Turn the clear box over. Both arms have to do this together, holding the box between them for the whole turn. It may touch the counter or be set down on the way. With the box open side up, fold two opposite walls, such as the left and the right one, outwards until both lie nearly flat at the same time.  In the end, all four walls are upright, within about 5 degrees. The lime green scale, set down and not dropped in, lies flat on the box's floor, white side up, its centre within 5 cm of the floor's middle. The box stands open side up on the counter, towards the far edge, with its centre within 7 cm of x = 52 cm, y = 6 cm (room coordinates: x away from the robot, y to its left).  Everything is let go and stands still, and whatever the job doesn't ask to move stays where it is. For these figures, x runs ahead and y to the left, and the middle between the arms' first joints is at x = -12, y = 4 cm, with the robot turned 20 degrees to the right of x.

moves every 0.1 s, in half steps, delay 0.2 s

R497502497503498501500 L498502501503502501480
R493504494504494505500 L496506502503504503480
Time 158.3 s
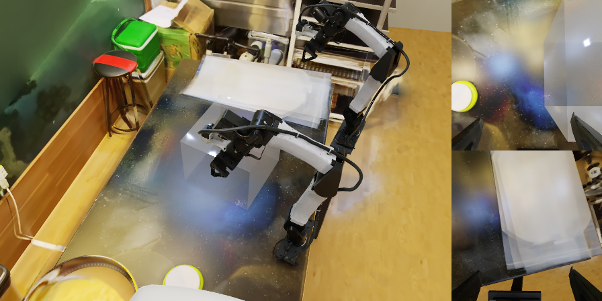C548 R581734595463590524551498586092 L494734442457586528553499585092

R487506490511488511500 L493510503508508508471
R481502480515482515500 L489510505514514512479
R474502465520472522500 L490512507520520516470
R468506459523466525500 L489516509523528519479
R465512454524462527500 L490522513525532518471
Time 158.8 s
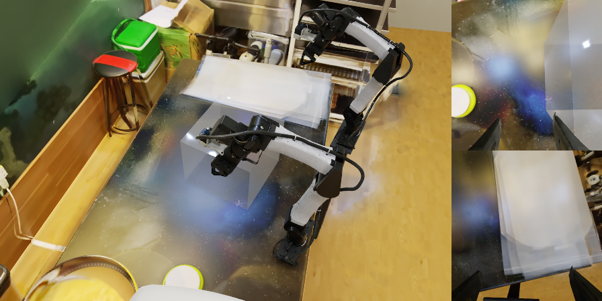C548 R579737594458587527546495589092 L491738442455584531554498584047

R464516450524460527500 L490522517526536520480
R463516448524458527500 L490520522526538521478
R463516448525456524500 L493520525529538522487
R463516448525456524500 L496520528529538522500
R462518446525456524500 L497522529529538522500
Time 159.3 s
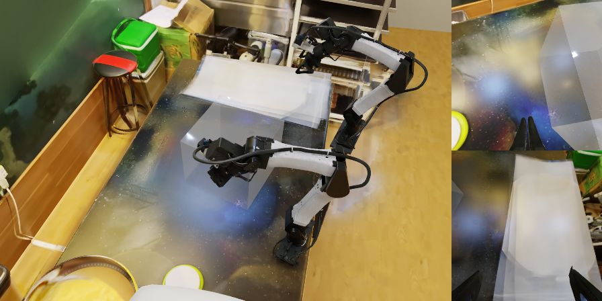C548 R572741586437572530527484595092 L486746441452573549566493575000

R462518446526456526500 L501526534529538522500
R464518446526456526500 L504530535529538522500
R464518446525456524500 L508534540529538522500
R465520443525456524500 L508536540529538522500
R463520444525454524500 L508542540530536520500
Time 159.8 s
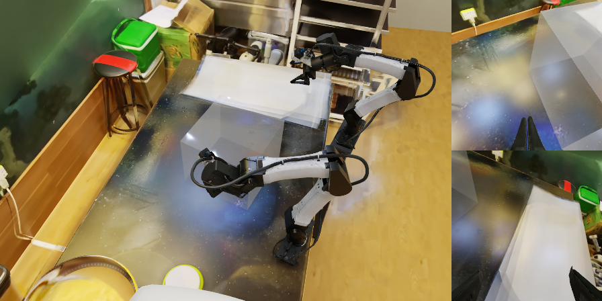C548 R565746578419553524507468594092 L483756445454557568580493560000

R465520443527454523500 L507548538531536517500
R466520440527454523500 L512550538530536515500
R465522439527454523500 L514550538530534515500
R466526440526454521500 L513546536530534515500
R466530440526454521500 L514546533529532512500
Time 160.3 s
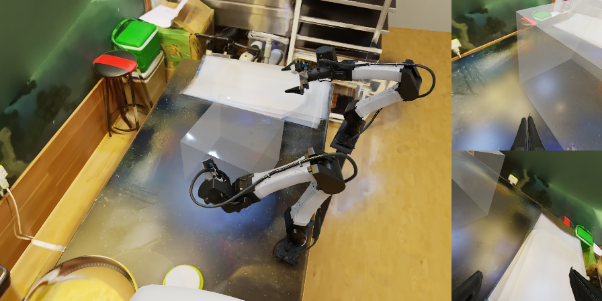C548 R558750569406533511492449586092 L482768450461538584590498543000

R468532440526454521500 L516536528525530509500
R470532439528454521500 L519528525522526506500
R470534439527454519500 L517514519517520504500
R470534439527452519500 L517506515513516501500
R472534438528452521500 L513498510510510498500
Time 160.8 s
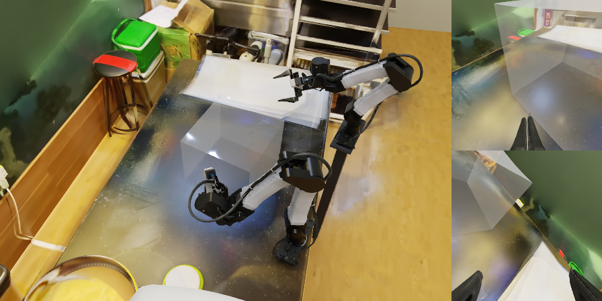C548 R551757561402515491483431570092 L482778454471522593596503529000

R474534437528452521500 L512496508507508497500
R475534437528452521500 L509496507506506498500
R476534438528454521500 L509496505506506498500
R473528442529454522500 L509496505506506498500
R469518446531454526500 L507496506504506498500
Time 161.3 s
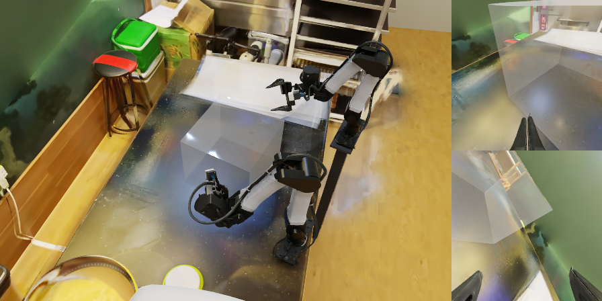C548 R545765553405504468479416551092 L482778455474519595596503526000

R464508450533452532500 L506498504
R465506452531452532500 L503498503
R467508453531452532500
R470508454531454532500
R481502465523464525500
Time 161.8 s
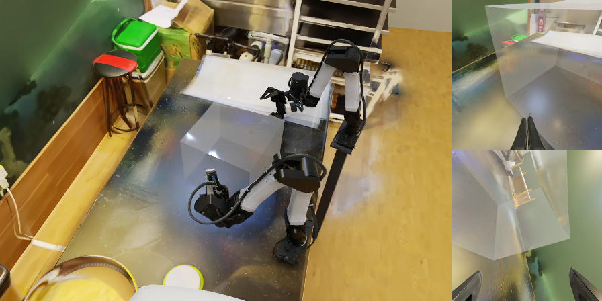C548 R539773546417499445481406529092 L483778455476518595597501524000

R484498468521468524500
R484498472521470524500
R482502473520472522500 L496498502
R486502478516476517500 L496498502
R489500479513478516500 L496498502
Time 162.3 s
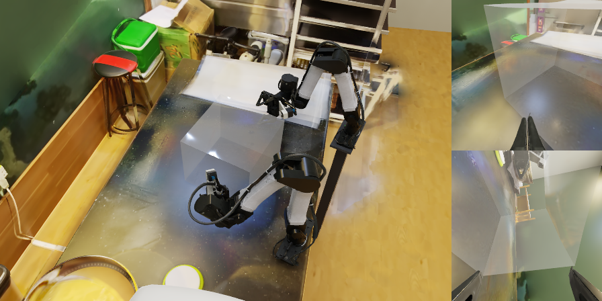C548 R535776542429498430490401513092 L484778455476518596597500524000

R488500481513480514500 L496496502
R487500479513480514500 L496496502
R489498483511482515500 L496496502
R489496485508484514500 L496496500
R490498487507486510500 L497496499
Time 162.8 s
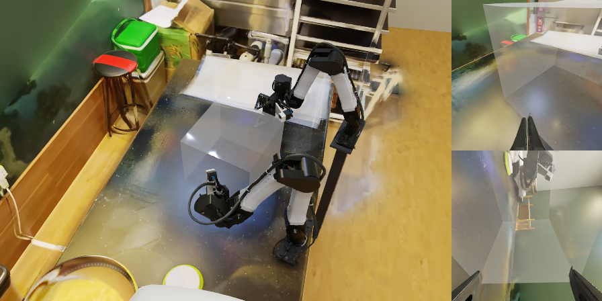C548 R533778540436499423495400505092 L484778456477518596597500524000

R492496486506488508500 L497498499
R493494488503490507500
R494492492502492506500
R495492493502494504500
R495492493502494504500
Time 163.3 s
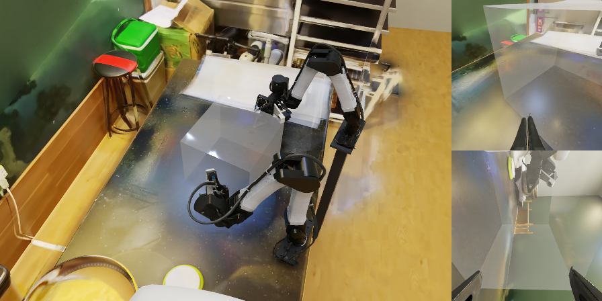C548 R533779539440499420499400501092 L483778456477518596597501524000

R495490493502494506500
R495492493502494504500
R498496494
hold
hold
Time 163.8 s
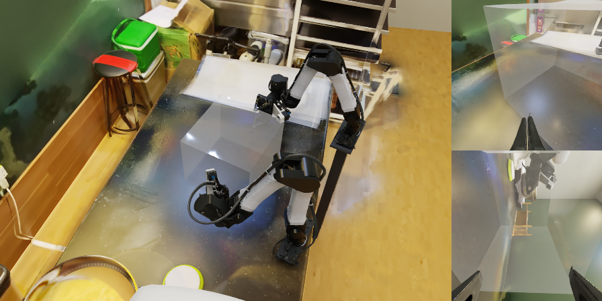C548 R532778538442499419501400500092 L483778456477518596597501524000

hold
hold
R488500477500498500500 L514498522
R475500452500496500500 L528498547
R473498446500496500500 L541506552501500491500
R471500458500500500500 L543514540501496482500
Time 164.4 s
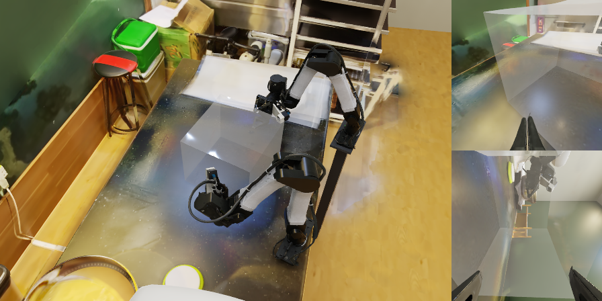C548 R531778536444499417501400500092 L483777458476517596597507523000

R477498471498502501500 L548514532505504481500
R483498470498502501500 L559510532508514477500
R491496469500500500500 L570508531510522476500
R494494461500496500500 L587504537512534477500
R485482459500492500500 L584490540515540479500
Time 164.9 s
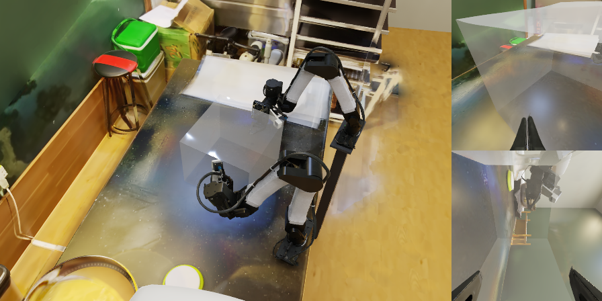C548 R529778528448499414502400500092 L487776464477517596597506523000

R476470458500490500500 L580478545517546480500
R456444458499486503500 L560448551520552485500
R444422459499482503500 L545422555523558488500
R435406458497480499500 L538402560527564493500
R436404455495478493500 L541398561530568494500
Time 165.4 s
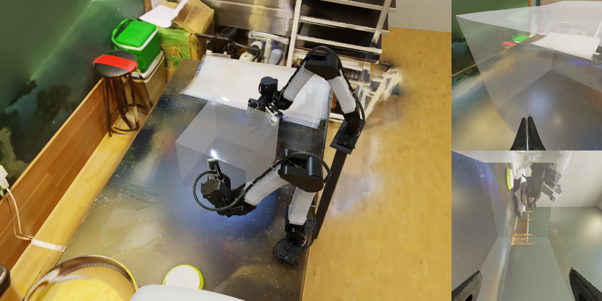C548 R523774529449500414499400501092 L483774465474519595597501526000

R451422451489478483500 L555414559529568492500
R468440444485478474500 L568430558527566491500
R488466440476480454500 L583456554523562488500
R501478436471482441500 L593472552521558489500
R507488434466484423500 L597480550520556491500
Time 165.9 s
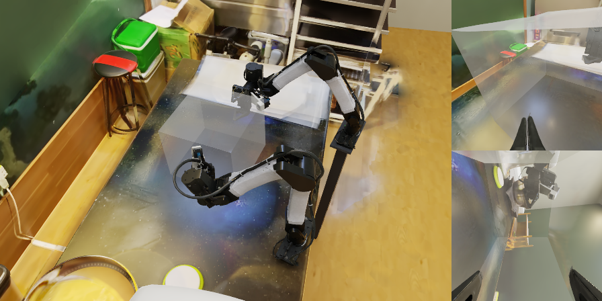C548 R509760532453500412490401506092 L472759466481514597598502519000

R506488432461486412500 L597482550520554491500
R506488432457486403500 L595482551518554492500
R506490432452486396500 L597482550518554492500
R506490432450486391500 L595480551518554492500
R506490432450488387500 L595476551519554494500
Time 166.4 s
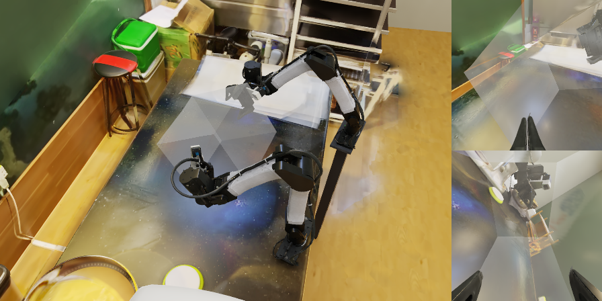C548 R508757533454501411446420527092 L472759466482513598598501518000

R504490433450488387500 L593476552521554493500
R504490433450488387500 L593476552522552495500
R504488431449488389500 L593478550520552491500
R505488430449488389500 L596488548518552486500
R504490433450488387500 L596490548516550487500
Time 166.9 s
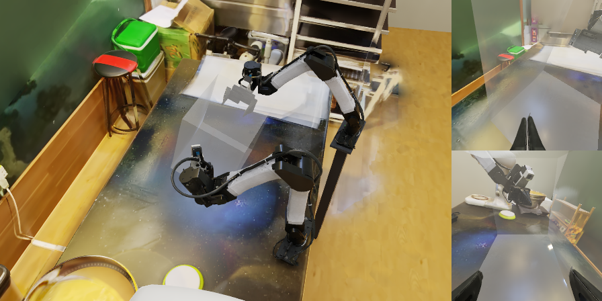C548 R506755534455502411412482544092 L472758466483512598599504516000

R504490433450488387500 L595486549517550489500
R503490434450488387500 L595486549517550489500
R501488435451490388500 L595488549517550489500
R499488435452490390500 L595486549517550489500
R497490436453492394500 L595488549517550489500
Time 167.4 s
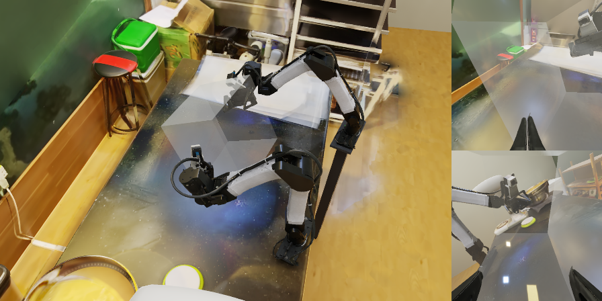C548 R504756535458503409424554537092 L472758466483512598599502516000

R495490437457494403500 L595486549517550489500
R495492437462494410500 L595486549517550489500
R486496441467496423500 L585490551516548491500
R479498446472498434500 L574492551516548491500
R465506452476502449500 L554496555514546492500
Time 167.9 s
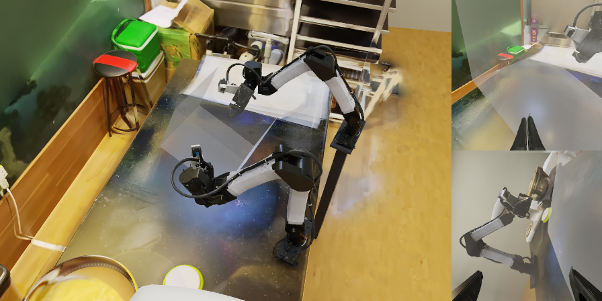C548 R503757535461502408470594515092 L472758466483512598599502517000

R454514457481504460500 L534498560513542495500
R441522458487506473500 L516504563511540495500
R435528458493506483500 L505512568509538496500
R450522454496504491500 L520504563510536498500
R450526454498504496500 L518508564510534498500
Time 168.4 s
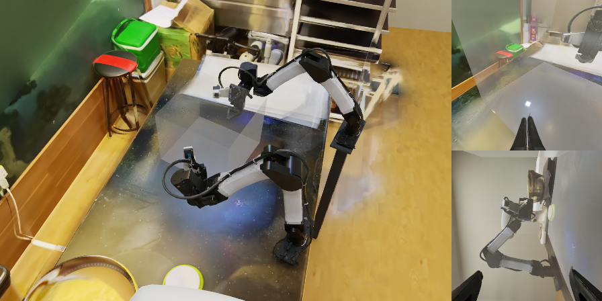C548 R496761537458501409496600503092 L465762468485513598599499515000

R446528453497504499500 L508510566510532498500
R448530453 L505512568510532498500
R447538451498502496500 L503522568508530494500
R445538452499502498500 L499524570507530495500
R449534452 L501520569507530497500
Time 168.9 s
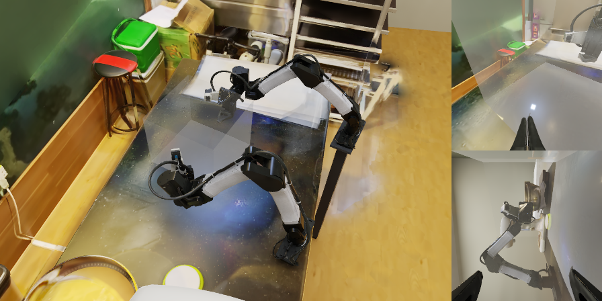C548 R486768540454501411499600502092 L454769471485515598599500515000

R449542452500502500500 L501526569507528497500
R448546453500502500500 L499534570507528497500
R454540452498502501500 L507528569507528497500
R456542451498502501500 L510532570507528495500
R456544451498502501500 L508534570507528497500
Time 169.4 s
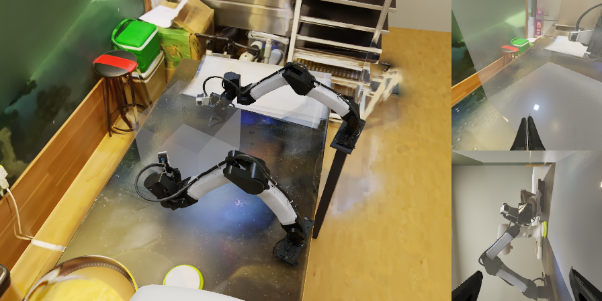C548 R476776542450501413500600502092 L441777474484517597599500516000

R460542452 L514534568507528497500
R470542450500500500500 L527538565508526494500
R483534449 L542530563508528494500
R488524446 L550522561508528494500
R491516452 L547512556508526494500
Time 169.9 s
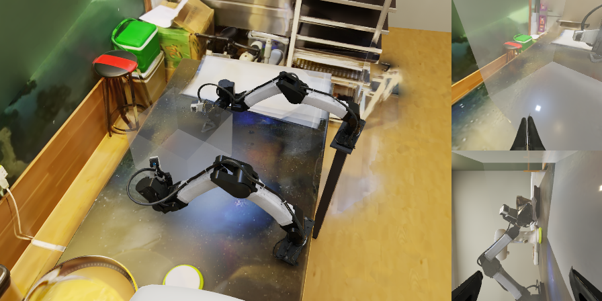C548 R469786543448501415500600501092 L433787476482518597598501518000

R493512457501500502500 L545508550509524496500
R493508473501502502500 L531504537506518498500
R493504488501504502500 L518502523504510498500
R499502503 L505498507504508498500
R503498518501506502500 L492496492502504499500
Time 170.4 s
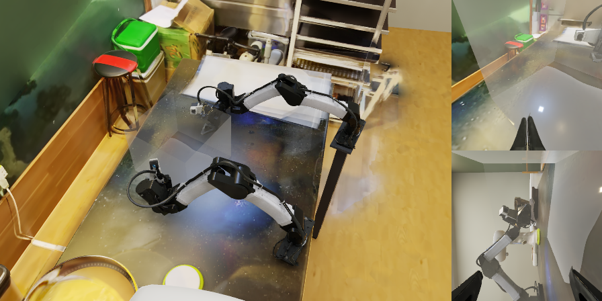C548 R469789543447501415501600501092 L432789476482518597598502518000

R515496531503506501500 L487494479501502497500
R525494544504506500500 L483498464498500496500
R534452535519510503500 L493480462491490489500
R541398535535512511500 L497454458484480487500
R543362525551514522500 L505422465476470489500
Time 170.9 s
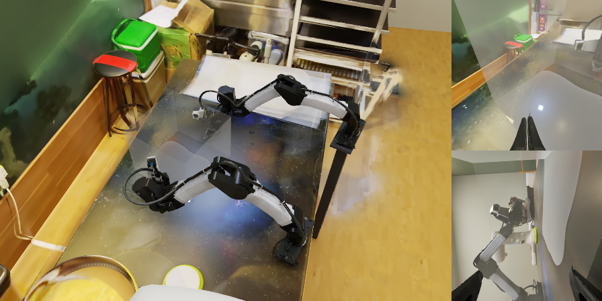C548 R472796543447505415509600501092 L431787476483519597598500517000

R537348517560514535500 L507380471472466495500
R534358514566514537500 L510370472470462495500
R535380507568514532500 L511386476468460492500
R536398504567516526500 L510398483467458488500
R537402495568514521500 L511398485468458485500
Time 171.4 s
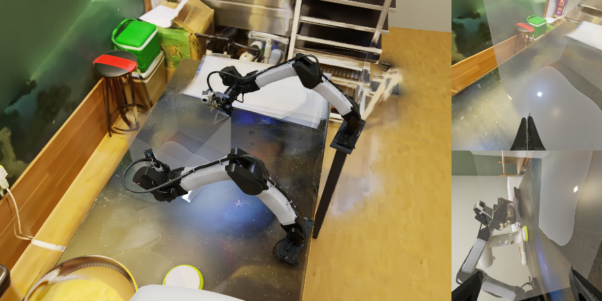C548 R482775545445528422514596525091 L433773470471538588593491535000

R539402494566514518500 L509390481469456487500
R538396502566514518500 L508384477467456490500
R518406512552512519500 L504406479477464497500
R501420519536510524500 L499432483484472503500
R498442520524508520500 L501460482488478498500
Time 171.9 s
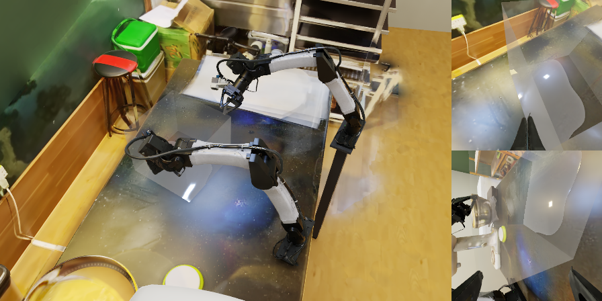C548 R492760540443554438516581556091 L437756469461561569582489557000

R503460518516508513500 L505470487492482497500
R505458511514506512500 L503468492495486498500
R508452508513504510500 L506474493494488496500
R509450505511504511500 L505478496497490497500
R505444507508504514500 L501492497498492496500
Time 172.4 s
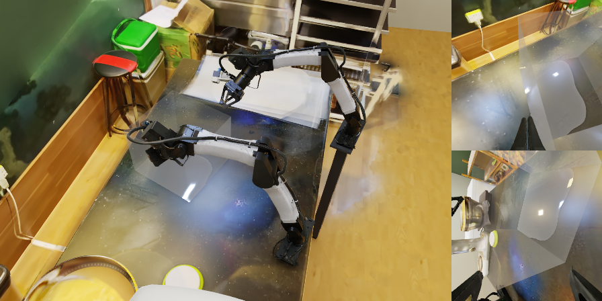C548 R492757541439558446515575565091 L437748467455567559575493565000

R503446507508504514500 L502506499498494494500
R503446507506502515500 L502506499500496496500
R503446507506502515500 L501506502
R505446507506502515500 L503508501
R502452506505502513500 L503508501
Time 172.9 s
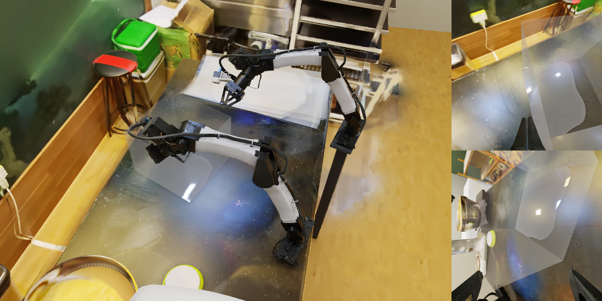C548 R492757541439560448515574566091 L437745467453567557574494567000

R502468504504502509500 L503506501
R497490503 L502508499
R498506501 L500506500
R498510501 L500506500
R498510501 L500506500
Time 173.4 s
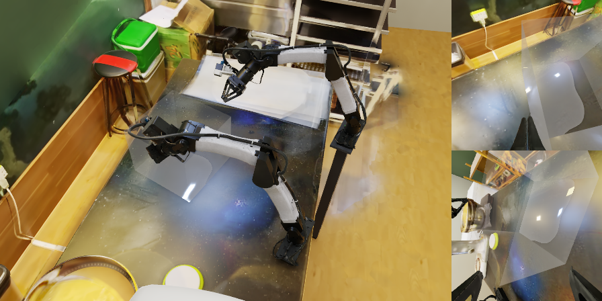C548 R493749542435557450511573568091 L438745467453567557573493568000

R498510501 L500506500
R499510498 L500506500
R500508500 L500506500
R500510500 L500504500
R500510500 L500504500
R500510500 L500504500
R500510500
R500510500
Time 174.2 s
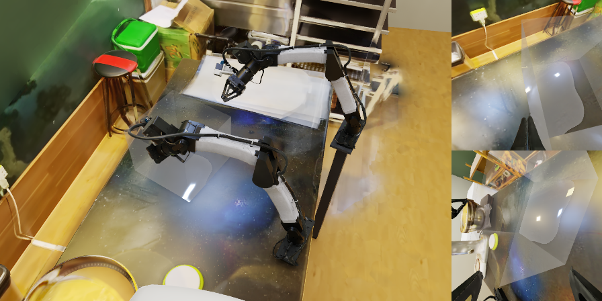C548 R493749542434557450511573568091 L438746467453567557573493568000

R500510500
R494510492501500497500 L508502508497498499500
R490512482506500498500 L513504514497496497500
R477514460514502496500 L527504534493492494500
R463516444520506496500 L541504546490488491500
R457522440525508498500 L544508549490484491500
R458530446525510498500 L542510543490482496500
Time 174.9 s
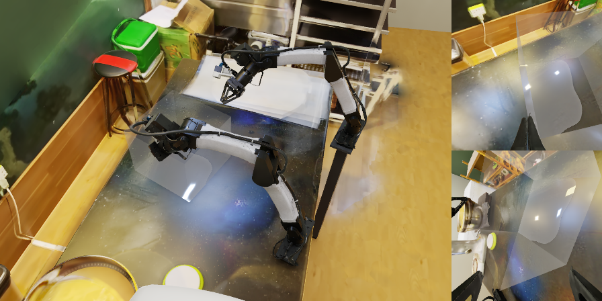C548 R492749537435559452511570570091 L440747472455570555572493569000

R467544473521512498496 L527520519493482499500
R474554496514512498500 L516520502497484503500
R485554517508512499494 L504510483500486506500
R502564525506510493500 L498502475501490508500
R518554533502510490491 L490486465501494508500
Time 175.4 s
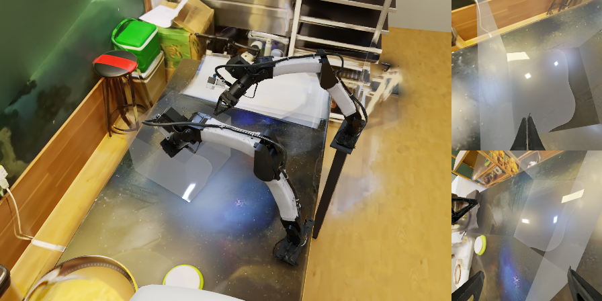C548 R485754526434563460511561578087 L446759481458578546568493573000

R524524542500510496492 L482476453501494508500
R533492551499512498485 L473472442501496508500
R536476565500516500488 L465474428500496506500
R542478580497522499482 L462478420502498504500
R548482588496524495487 L456480421502498504500
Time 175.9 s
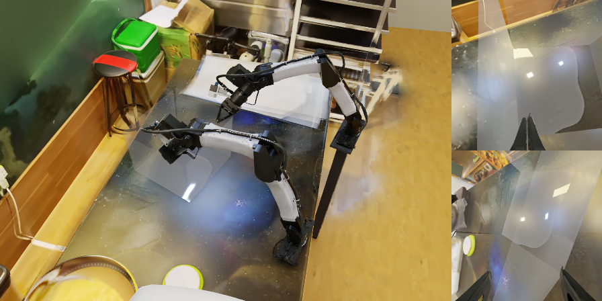C548 R489764529436567463516559579069 L444763476456578544565494576000

R551490591495526493487 L453488420504494505500
R551494591492526492493 L456500416505490502500
R540494568493522494500 L467500438505492502500
R536500561491518493493 L474506439509482501500
R538506560491516493493 L479512435514472498500
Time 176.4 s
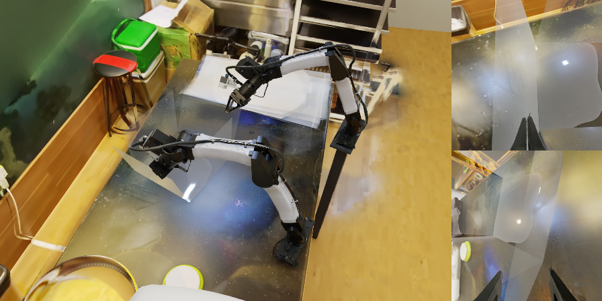C548 R498765543435570469529560575047 L438764460455580540559493580000

R542514565487516490491 L485526424518462492500
R542518563485514491494 L490524415522454491500
R540518555485510491492 L490514424526450495500
R539518546484506492495 L491508432527450497500
R537518541484504492494 L490500441530450498500
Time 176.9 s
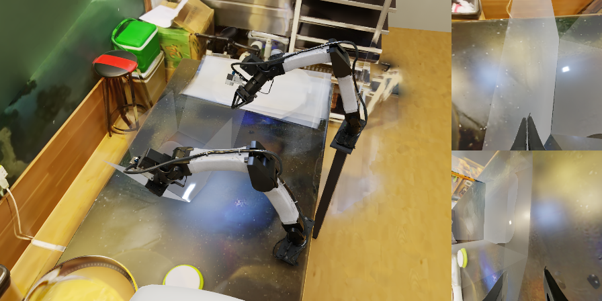C548 R505771555438573472540560569034 L433773447451580536542485589000

R538520538485504491500 L486492447530448500500
R536526535484500494500 L485494450533448501500
R536532533484498494500 L484496452533448501500
R532538530481496495500 L485502454535448500500
R527544528480494498500 L485506454535448500500
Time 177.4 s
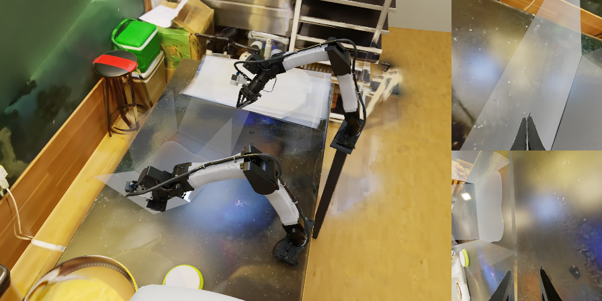C548 R510778563442575468546563563028 L429782439444576532513469594000

R527560528477490497494 L485518454537450500500
R529578527474488496494 L482530453536450498500
R530592524471486497495 L482548451538452497500
R530590520471484497500 L483564455536456493500
R526568511476486499500 L493564462528466490500
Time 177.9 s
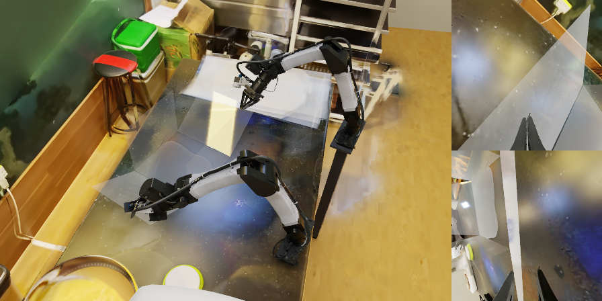C548 R514787570443571459545569557022 L424786432433568529487451586000

R521554504477486503500 L498558468525470492500
R516544502480488504500 L494542474523474497500
R517546504480488504500 L494538474521478498500
R515544505483490501500 L497538473517480495500
R512526503486494502500 L501528476513486495500
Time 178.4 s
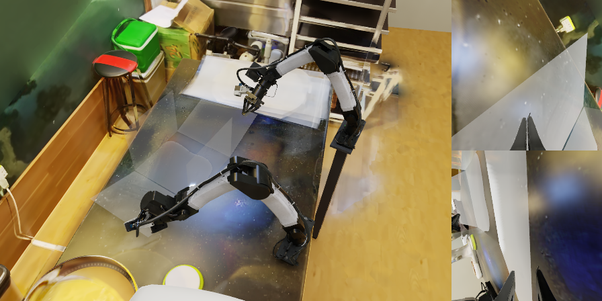C548 R516800573447566447541575552020 L421797428429565526470439573000

R509518505488496503500 L500520478510488498500
R505514507489496505500 L498516479509488501500
R506520508488496503500 L499520481511488500500
R506522508488496503500 L500524478510488498500
R504518509491498504500 L501524478507490497500
